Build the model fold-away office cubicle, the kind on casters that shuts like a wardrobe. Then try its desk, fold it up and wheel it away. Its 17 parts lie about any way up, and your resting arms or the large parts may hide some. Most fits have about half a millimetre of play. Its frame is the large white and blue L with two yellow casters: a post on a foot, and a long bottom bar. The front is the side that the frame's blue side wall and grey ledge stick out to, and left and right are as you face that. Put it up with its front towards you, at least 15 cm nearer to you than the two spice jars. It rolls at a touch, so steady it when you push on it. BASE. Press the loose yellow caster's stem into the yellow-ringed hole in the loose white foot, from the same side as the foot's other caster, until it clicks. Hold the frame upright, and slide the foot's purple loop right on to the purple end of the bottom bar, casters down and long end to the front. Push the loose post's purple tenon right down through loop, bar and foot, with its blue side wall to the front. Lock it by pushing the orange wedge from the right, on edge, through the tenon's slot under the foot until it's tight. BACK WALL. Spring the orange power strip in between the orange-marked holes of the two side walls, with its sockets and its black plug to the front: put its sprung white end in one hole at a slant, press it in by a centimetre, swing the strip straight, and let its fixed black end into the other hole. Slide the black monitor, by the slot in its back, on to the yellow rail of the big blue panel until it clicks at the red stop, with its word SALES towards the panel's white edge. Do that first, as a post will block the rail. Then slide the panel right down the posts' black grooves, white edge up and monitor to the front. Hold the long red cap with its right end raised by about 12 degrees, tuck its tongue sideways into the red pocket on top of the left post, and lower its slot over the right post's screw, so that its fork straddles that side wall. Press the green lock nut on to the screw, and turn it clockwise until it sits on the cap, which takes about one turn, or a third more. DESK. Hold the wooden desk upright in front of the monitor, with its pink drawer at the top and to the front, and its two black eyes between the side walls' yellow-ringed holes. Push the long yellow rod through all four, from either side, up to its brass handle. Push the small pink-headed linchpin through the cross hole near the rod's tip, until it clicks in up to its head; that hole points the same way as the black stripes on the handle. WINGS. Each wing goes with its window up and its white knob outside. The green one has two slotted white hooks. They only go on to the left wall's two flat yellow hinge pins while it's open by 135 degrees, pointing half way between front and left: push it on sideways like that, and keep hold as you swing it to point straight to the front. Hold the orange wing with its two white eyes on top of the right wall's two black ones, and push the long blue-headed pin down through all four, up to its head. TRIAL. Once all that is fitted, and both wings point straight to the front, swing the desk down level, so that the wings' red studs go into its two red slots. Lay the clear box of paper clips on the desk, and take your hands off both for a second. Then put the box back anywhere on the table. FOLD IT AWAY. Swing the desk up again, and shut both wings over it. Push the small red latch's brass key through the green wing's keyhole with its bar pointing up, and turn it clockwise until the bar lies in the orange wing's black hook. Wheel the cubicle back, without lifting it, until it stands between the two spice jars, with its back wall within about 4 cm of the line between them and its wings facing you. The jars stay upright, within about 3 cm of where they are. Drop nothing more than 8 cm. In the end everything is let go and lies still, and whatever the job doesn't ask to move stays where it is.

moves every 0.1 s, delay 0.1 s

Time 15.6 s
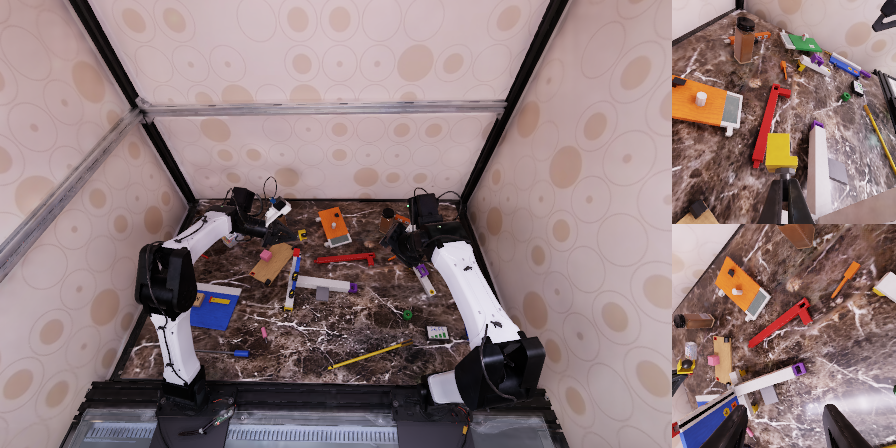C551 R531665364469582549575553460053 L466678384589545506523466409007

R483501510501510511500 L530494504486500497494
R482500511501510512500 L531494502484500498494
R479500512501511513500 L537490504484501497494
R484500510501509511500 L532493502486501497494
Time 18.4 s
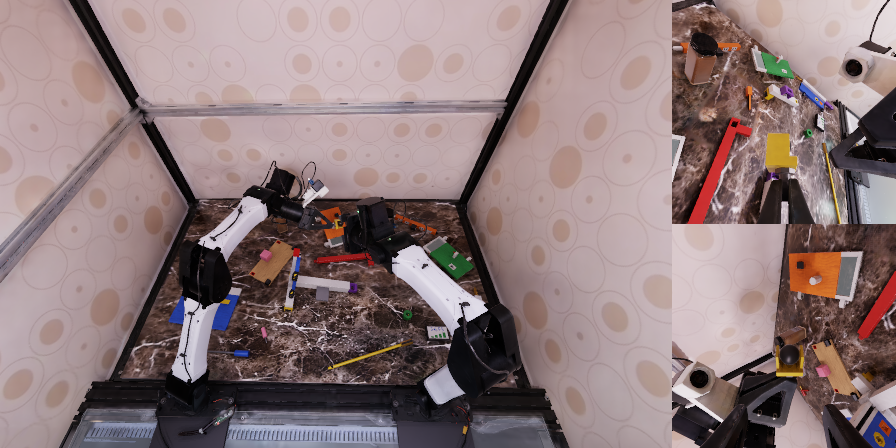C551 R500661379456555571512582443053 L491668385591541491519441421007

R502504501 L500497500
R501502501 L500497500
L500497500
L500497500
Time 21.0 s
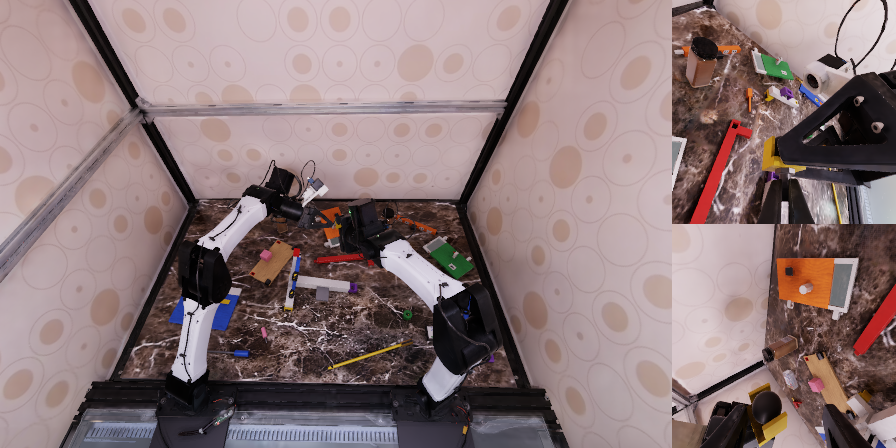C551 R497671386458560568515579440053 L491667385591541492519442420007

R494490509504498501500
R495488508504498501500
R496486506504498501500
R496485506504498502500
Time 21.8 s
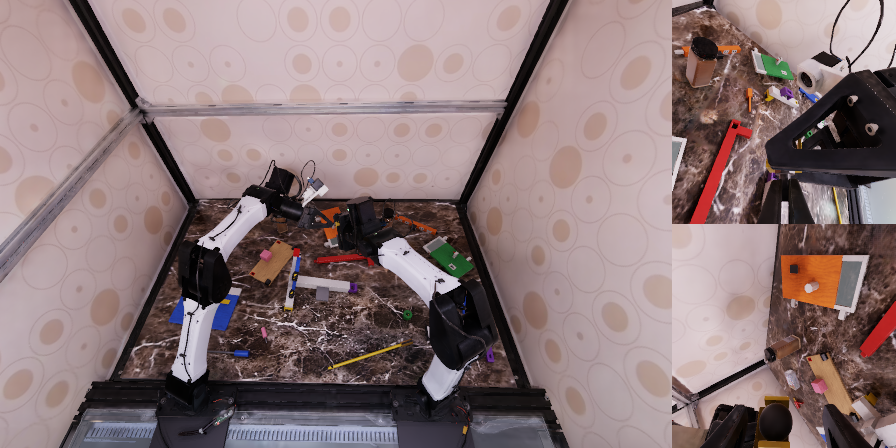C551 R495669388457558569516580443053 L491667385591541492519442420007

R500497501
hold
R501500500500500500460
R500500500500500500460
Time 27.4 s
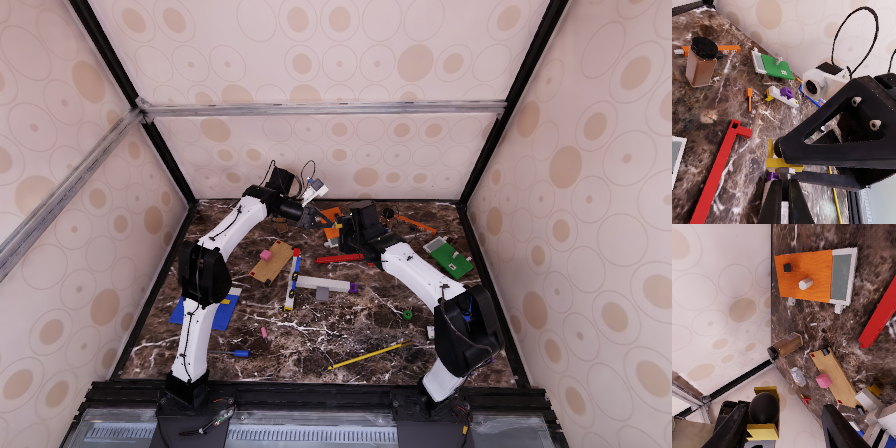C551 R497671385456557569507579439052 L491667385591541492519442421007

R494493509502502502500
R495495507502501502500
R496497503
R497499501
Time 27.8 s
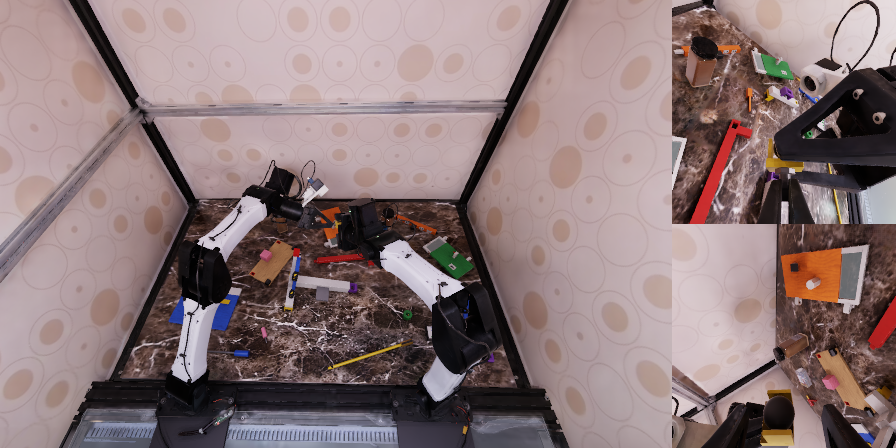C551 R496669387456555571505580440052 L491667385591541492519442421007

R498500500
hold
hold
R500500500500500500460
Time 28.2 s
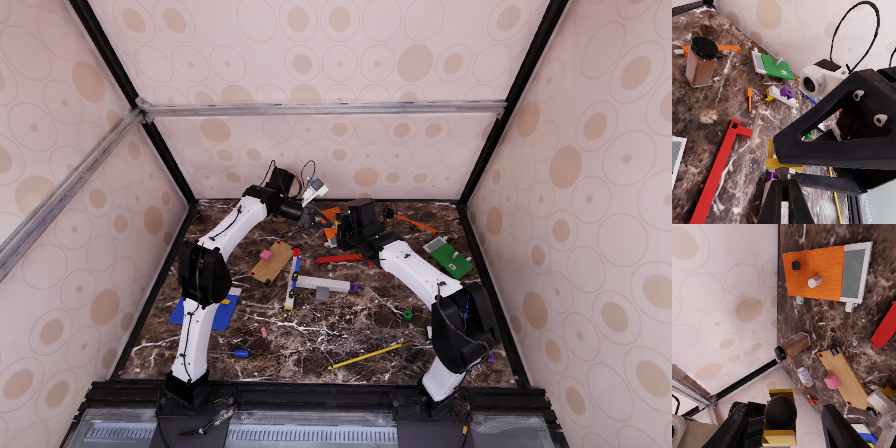C551 R496669387456555571504580440052 L491667385591541492519442421007

R500500500500500500460
R500500500500500500466
R500501499500500499480
R500502499500500499480
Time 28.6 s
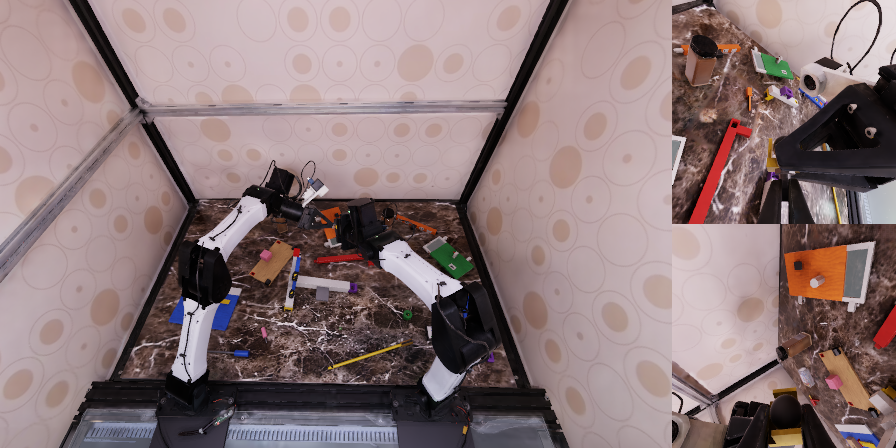C551 R496669387456555571504581441021 L491667385591541492519442421007

R500502499499500499480
hold
hold
hold
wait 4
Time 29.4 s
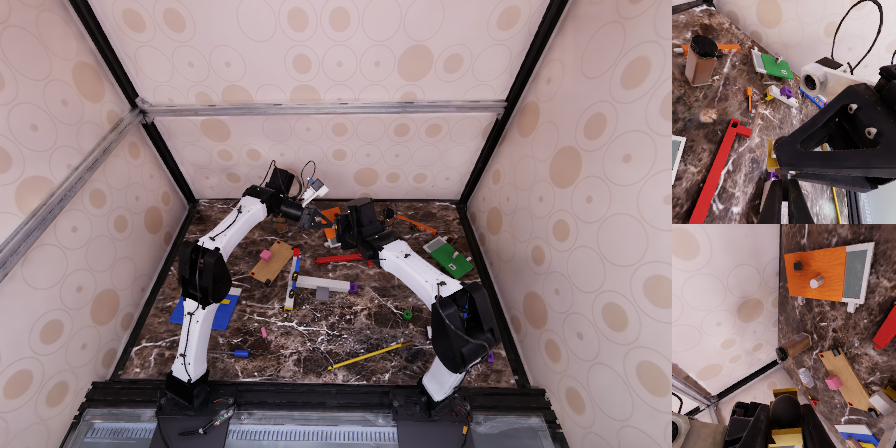C551 R496669387457555571504580441021 L491667385591541492519442421007

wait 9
R500501499500500500533
R500501499500500500533
R500501499500500500526
hold
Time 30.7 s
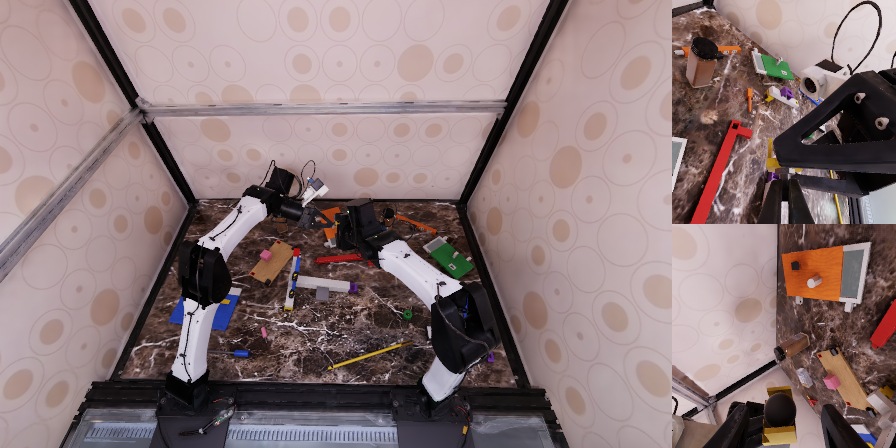C551 R495669387457556571505580440052 L491667385591540492519443420007

R501499501
R501499501
hold
hold
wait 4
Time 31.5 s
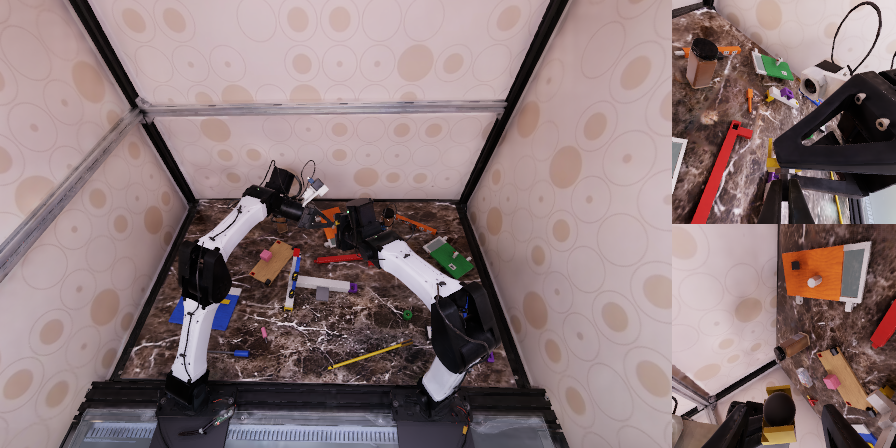C551 R495669387457556571505580440052 L491667385591540492519443420007

hold
R506494493
R510488486
R513482479
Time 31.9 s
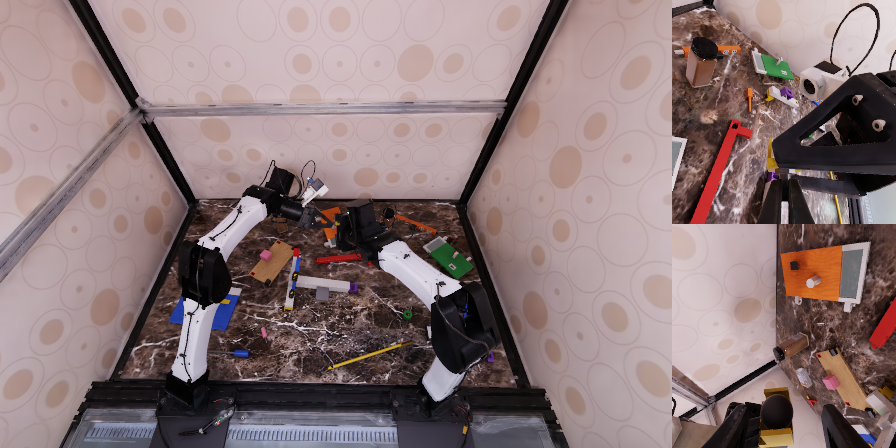C551 R496670386457556571505580440052 L491667385591541492519442420007

R515474475
R511479481
R507490488
R504501494
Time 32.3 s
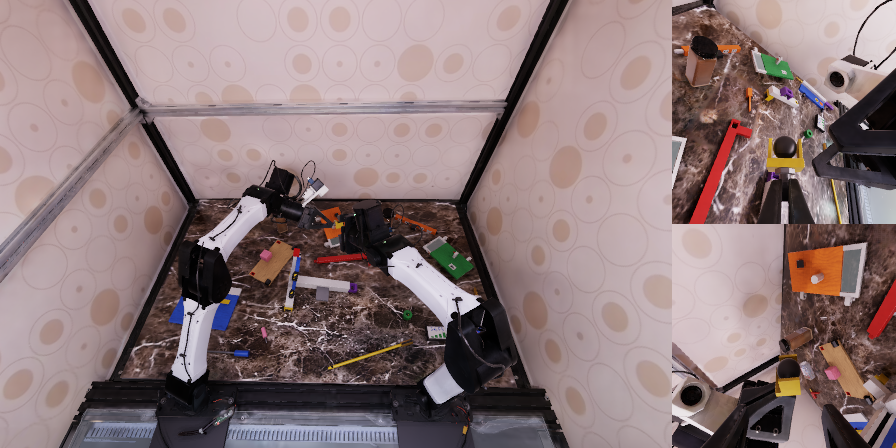C551 R498662381456553573503582443052 L491667385591541492519442421007

R504504495497499499500
R503504496
R503502496
R502500498
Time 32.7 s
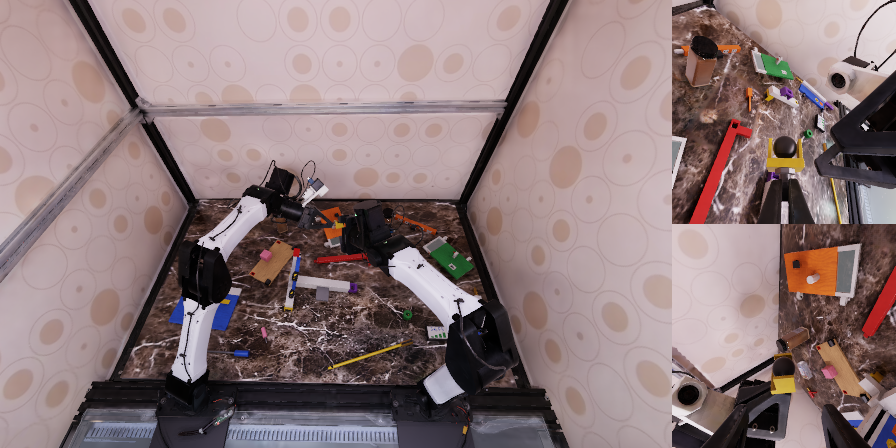C551 R499664380456555571504580440052 L491667385591541492519442421007

R501497499
R501496499
R500496500
R500496500
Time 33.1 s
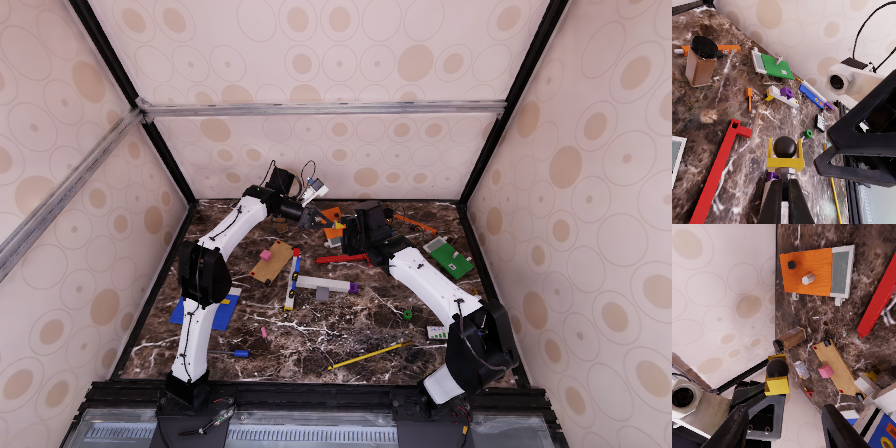C551 R499664380456556570505580440052 L491667385591541492519442421007

R500497500
hold
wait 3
R496503507502498496500
R494507512504497494500
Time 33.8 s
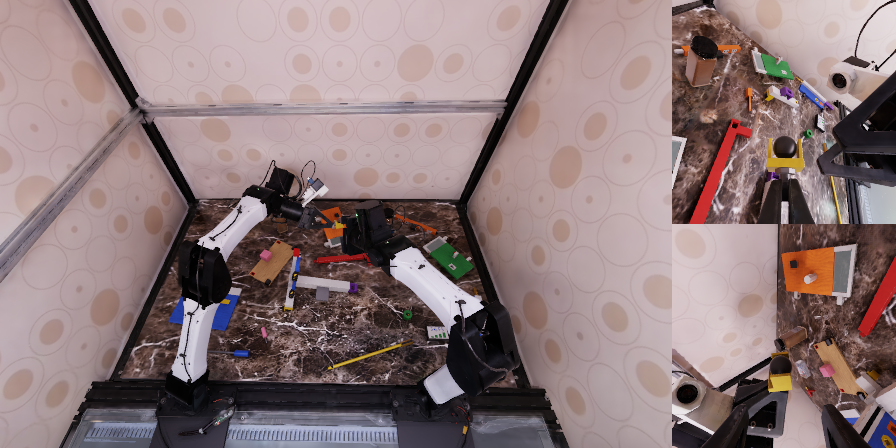C551 R499664379456555570505580440052 L491667385591541492519442421007

R492508514504496493500
R491509517503497495500
R491506517503499497500
R491501516503500499500
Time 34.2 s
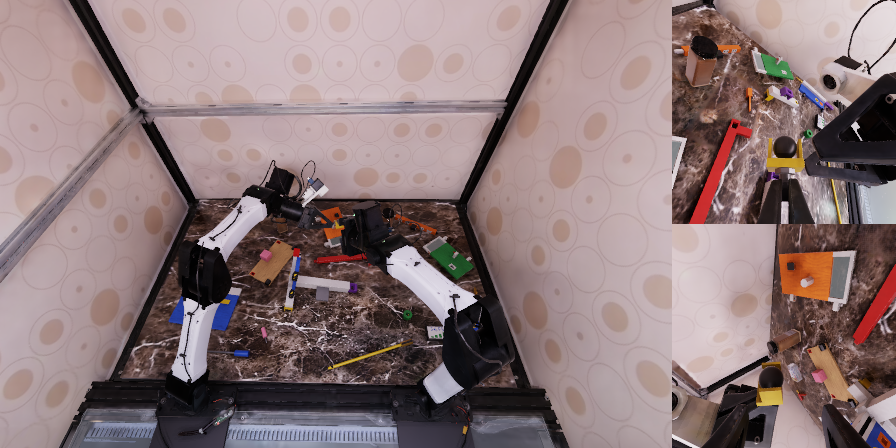C551 R498668382456558569512580441052 L491667385591541492519442421007

R492499515503500500500
R491499515503500500500
R491500515503500500500
R491501515
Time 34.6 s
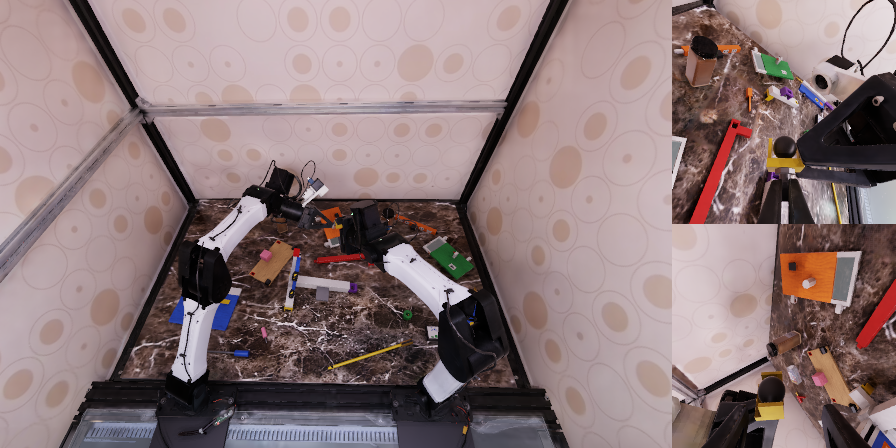C551 R497669384456557569513580442052 L491667385591541492519442421007

R492500512
R493498511
R494496509
R494497509
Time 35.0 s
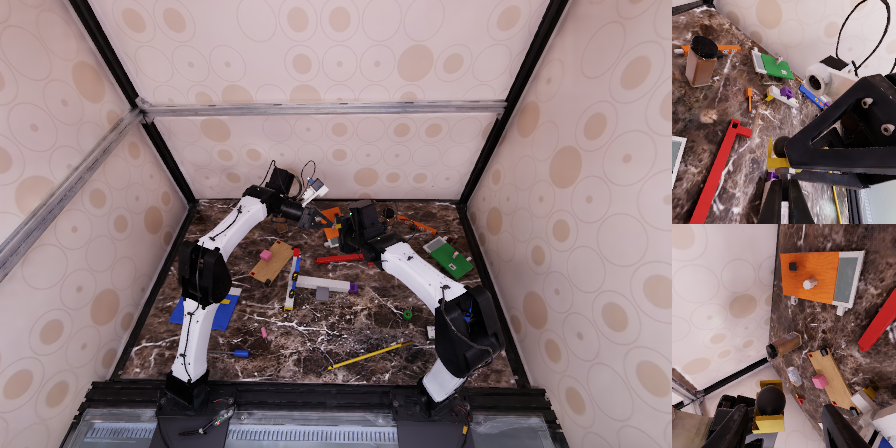C551 R497669385456557570513581442052 L491667385591541492519442421007

R494497508
R495498508
R496498507
R498499504
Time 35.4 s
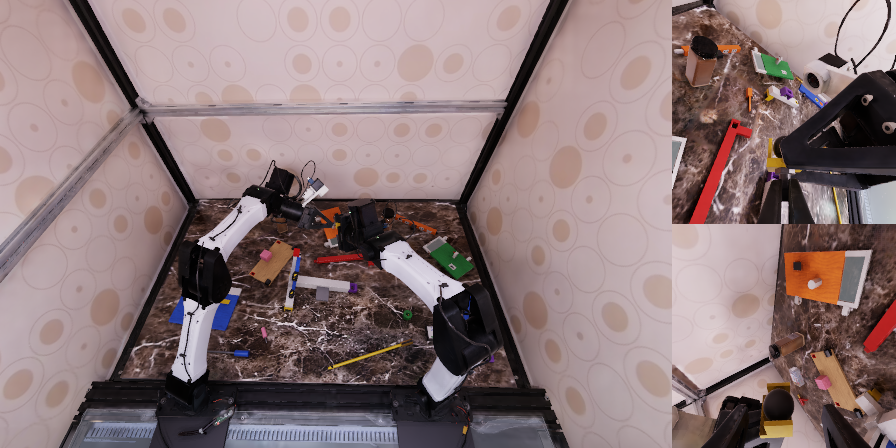C551 R496669386456556570513581443052 L491667385591541492519442421007

R499499502
hold
hold
R499500500500500500460
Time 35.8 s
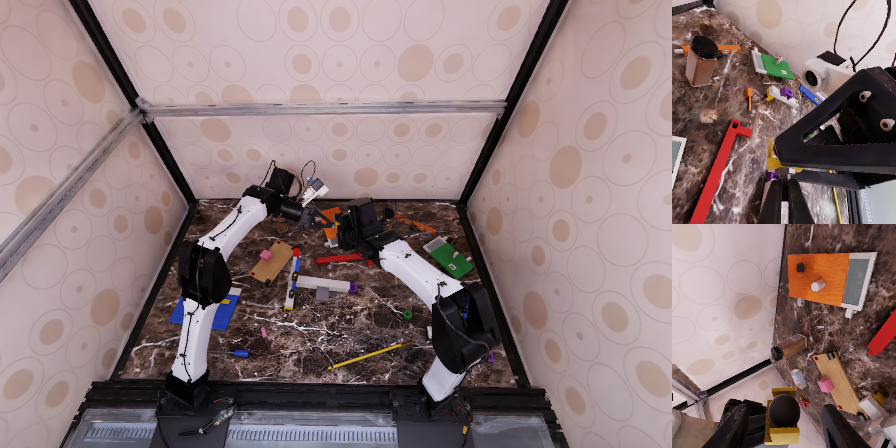C551 R496669387457556571512582444052 L491667385591541492519442421007

R499500500500500500460
R499500500500500500467
R500502499499500500480
R500502499499500500481
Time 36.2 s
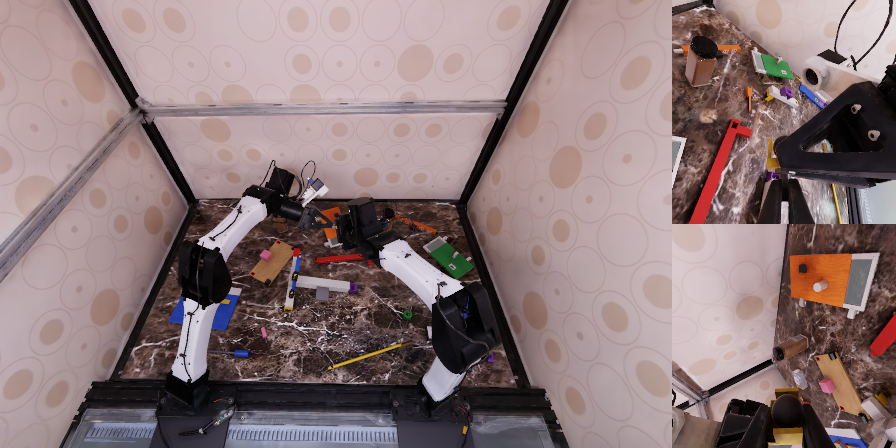C551 R496668387457555572512582444021 L491667385591541492519442421007

R499502499499500500481
R500502499
R500502499
R500502499
R500502499
R500502499
R500502499
R500502499
R500502499
R500502499
R500502499
R500502499
R500502499
R500502499
R500502499
R500502499
R500502499
R500502499
R500502499
R500502499
R500502499
R500502499
R500502499
R500502499
hold
R500502499
R500502499500500499533
R500502499500500499533
R500501499500500499526
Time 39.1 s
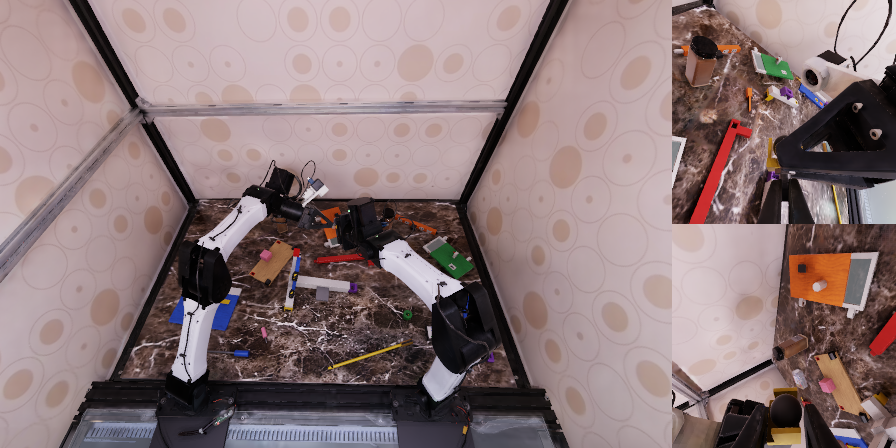C551 R495669387457556570513581443051 L491667385591541492519442420007

R502497502
R503495503
R502494503
R502495503
R502495503
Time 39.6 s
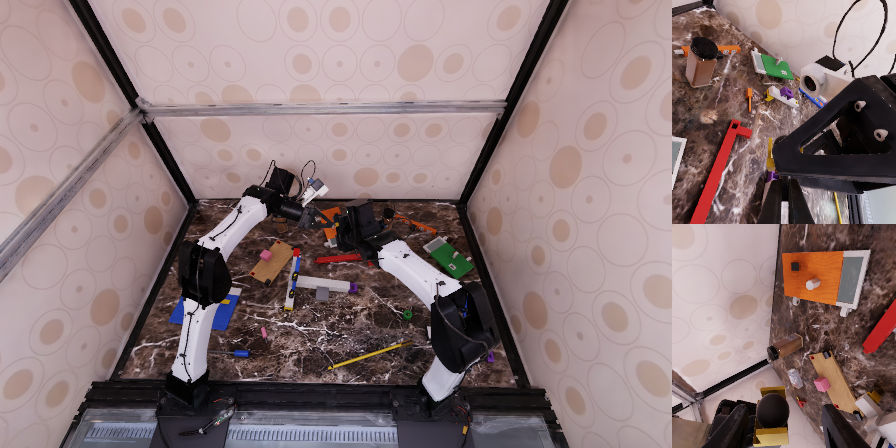C551 R495670386457557570513581442052 L491667385591541492519442420007

R501495503
R500495502
R500496501
R500497501
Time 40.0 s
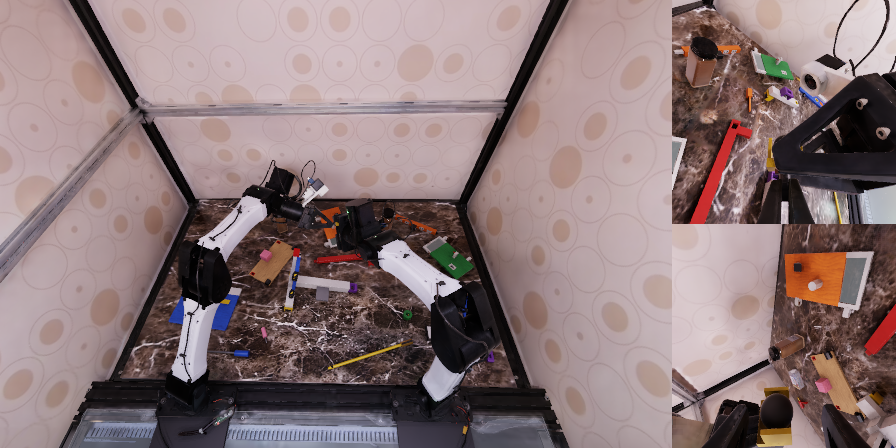C551 R495670387457556571513581443052 L491667385591541492519442420007

R500497500
R504493492
R509488485
R513483478
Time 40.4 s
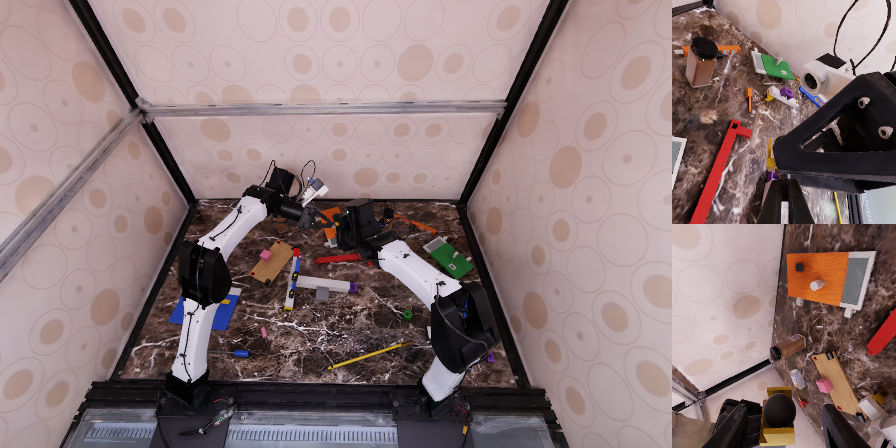C551 R496669386457556571513582444052 L491667385591541492519442420007

R515478475
R512486481
R508497488
R505508493496500498500
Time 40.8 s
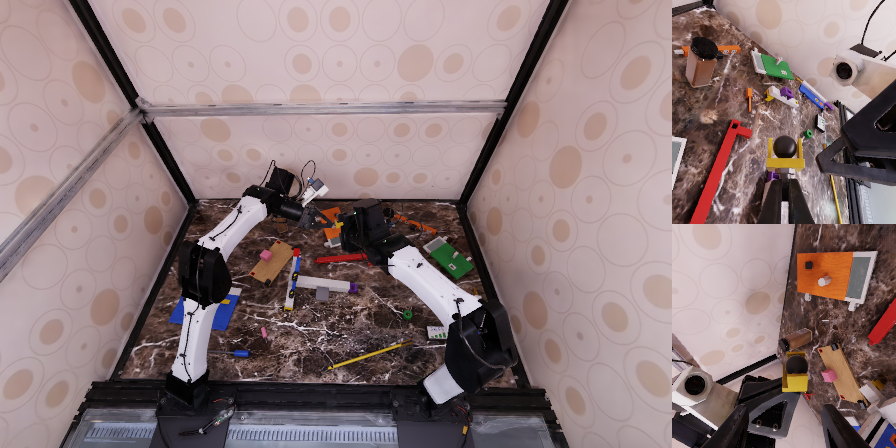C551 R498661381456552573511584447052 L491667385591541492519442420007

R504511495495500498500
R504509496496500499500
R503507497497500499500
R503506497
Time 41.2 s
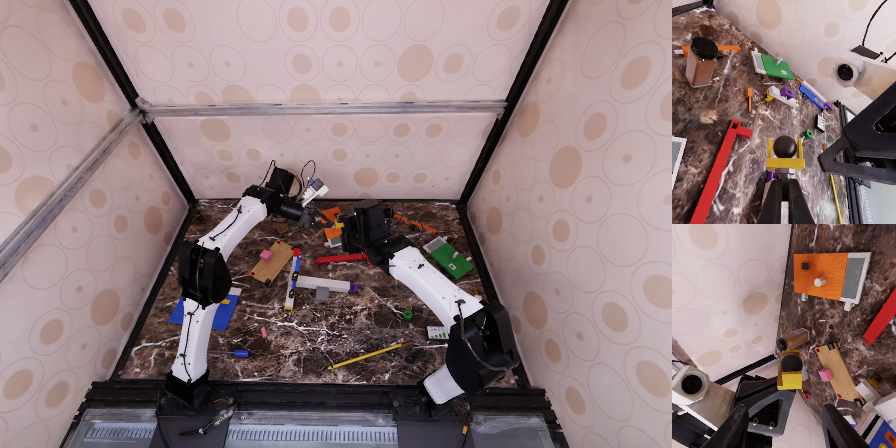C551 R499662380457554572512583445052 L491667385591541492519442420007

R502504498
R501501499
hold
R499498499
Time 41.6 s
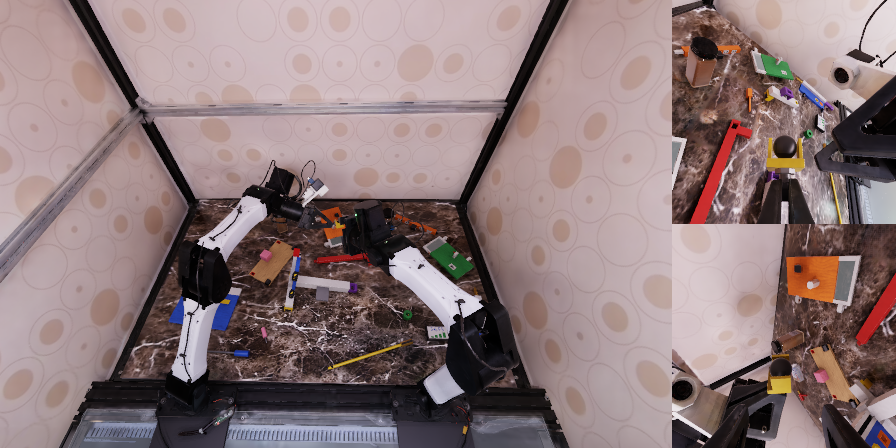C551 R500664380457556571513582444052 L491667385591541492519442420007

R499498500
R499498500
R499498500
R499498500
R500498500
R500498500
R500498500
R500498500
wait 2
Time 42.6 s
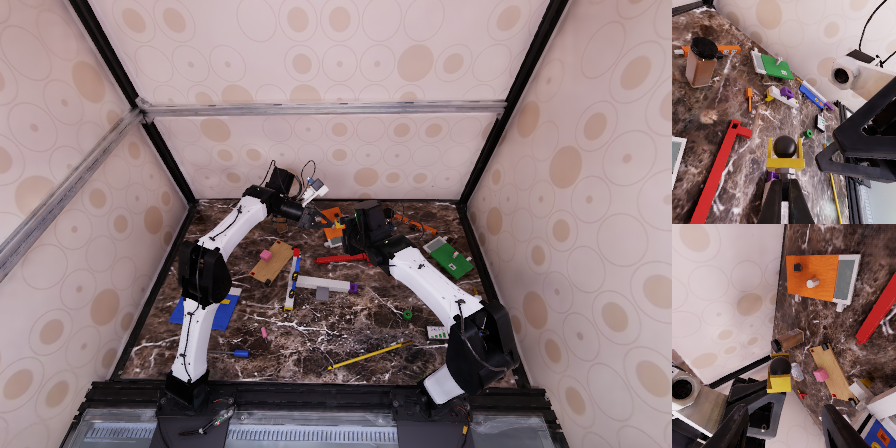C551 R500664380457556571513582444052 L491667385591541492519442420007

hold
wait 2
R502497497 L487507500502500502494
R504495494 L473513500504500503494
R505492491 L460519500506501505494
